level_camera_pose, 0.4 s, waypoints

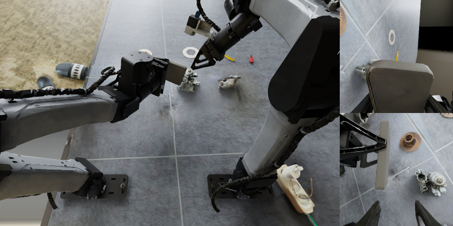R 91 365 401, -62 78 -2, 36 31 88, 51. L -17 397 399, 41 38 83, 18 -93 33, 68. Camera 560, 0 87 50, 100 0 0
R523591350438578498536531588051 L496599350541538583518407533068

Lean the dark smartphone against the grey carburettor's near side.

R524587348433575502539533586050 L499598351539532586514405529028
